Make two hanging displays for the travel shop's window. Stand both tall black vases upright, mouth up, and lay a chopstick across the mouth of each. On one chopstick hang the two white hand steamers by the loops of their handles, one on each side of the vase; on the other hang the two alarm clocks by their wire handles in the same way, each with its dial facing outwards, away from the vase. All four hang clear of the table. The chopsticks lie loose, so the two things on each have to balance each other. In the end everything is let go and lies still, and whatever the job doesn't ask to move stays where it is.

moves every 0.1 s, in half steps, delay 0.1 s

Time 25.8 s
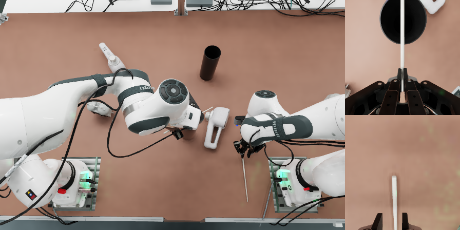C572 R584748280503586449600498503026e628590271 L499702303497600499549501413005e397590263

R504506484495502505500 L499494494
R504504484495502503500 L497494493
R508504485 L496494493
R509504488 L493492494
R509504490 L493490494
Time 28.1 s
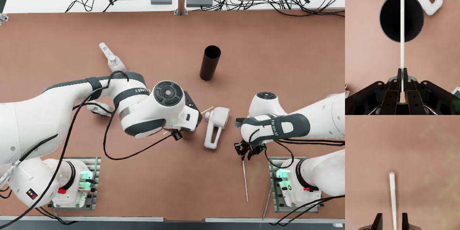C572 R585749278501585447600499501026e628590273 L499701302500600500549500413005e395590260

R498524500 L509516504
R499530496498498501500 L511516507500496500495
R499530496 L511514507
R497530495 L511512507
R495524497 L509510504
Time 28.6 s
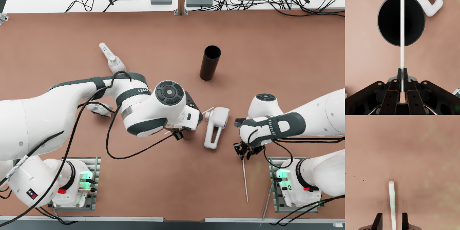C572 R585753279501586448600500502026e626591277 L500704302501600499549498413005e396590262

R495522497 L507512506
R492522498 L505514505
R492516500 L503512505
R494516501 L501510504
R494516501 L501510504504496501495
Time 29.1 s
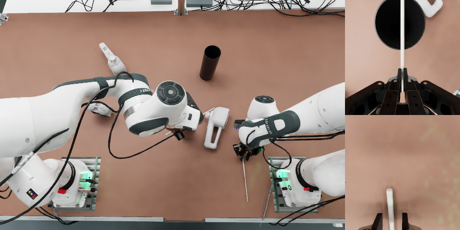C572 R585756278501586448600500502026e624592282 L501707302501600498549497413005e398591264

R496514501 L499508504504496501495
R496510501 L499508504504496501495
R495508503 L497508503504496501495
R495506503 L497508503503496503495
R495504503496498499474 L495506503503496503537
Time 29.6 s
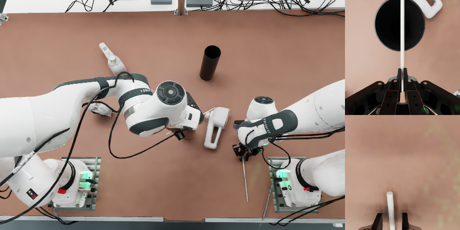C572 R585758278501585448600500502026e623593284 L501707303502600498549497413005e398591264

R497504503496498499474 L495506503503496503537
R497504503498498500474 L495506503503496503536
R501504502498500500489 L495506503504498501522
R502504500498500500495 L497502503506500501509
R502504500498500500495 L497498503
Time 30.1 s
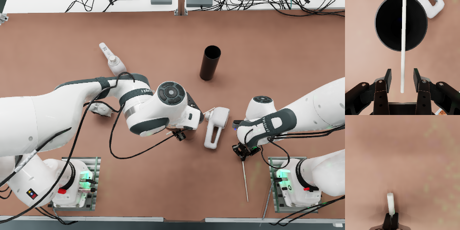C572 R584758278501585447600500502005e623594285 L501708303501600498551498414042e399591265

R502504500498500500495 L498496501
L500496500
L500496502
L498496501
L498496500
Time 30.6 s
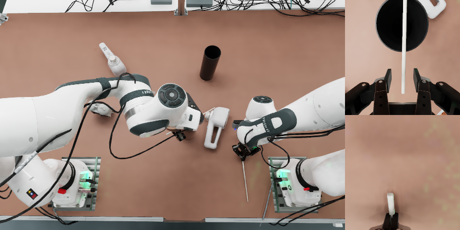C572 R584758278501585447600500502005e623594285 L501708303501600500551499414042e399591265

L498496500
L498496500
L498496500
L498496500
L498496500
L498496500
hold
hold
hold
hold
hold
L496502499
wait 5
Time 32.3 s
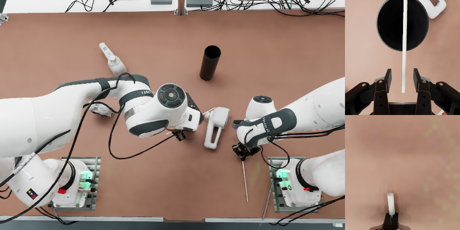C572 R584758278501585447600500502005e623593284 L501708303501600500551500414042e398591264

R502490500 L500488500
R502476500 L502474500
R501458504 L500458500
R502442509500502500495 L500446500
R502426525502512499495 L485440503496492501500
R505414538504520499495 L471442508493486503500
R505404559505532497495 L443456515487472503500
